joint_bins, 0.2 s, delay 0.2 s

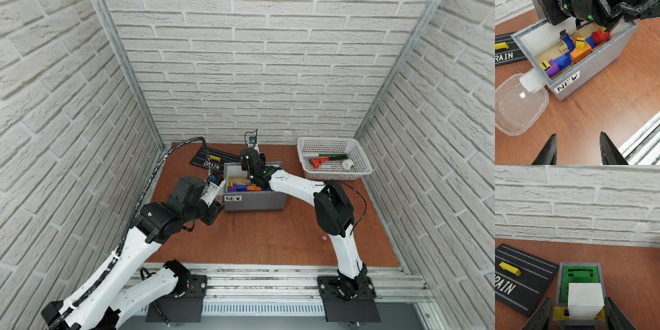R joints 46 123 99 -4 40 17, 492 40 202, 93 3 -37, 4 -100 3, 50. L joints -34 49 61 -57 1 1, 199 166 268, 58 -41 -70, -58 -81 0, 41. Camera -140 71 865, 65 -1 -76, 0 -100 2

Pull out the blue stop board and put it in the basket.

128 128 129 126 128 128 133 128 128 128 128 128 128 110
